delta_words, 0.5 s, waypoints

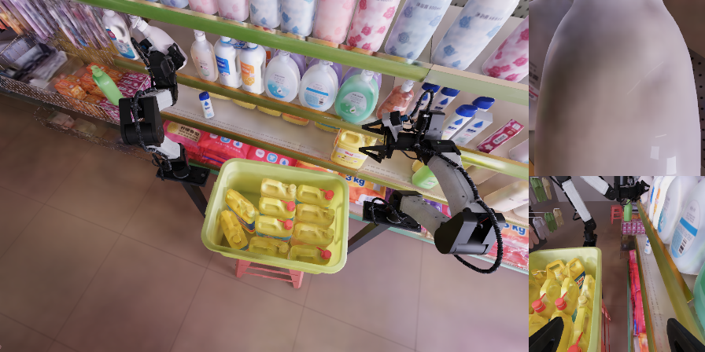R 329 680 496, -94 22 28, 29 3 96, 93. L -375 653 895, -12 0 99, 83 -55 10, 68. Camera 1077, 0 89 46, 100 0 0

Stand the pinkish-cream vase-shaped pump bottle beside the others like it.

R right 0 open 1 L right 2 down 1 away 34 tipaway 4 tipleft 18 close 40
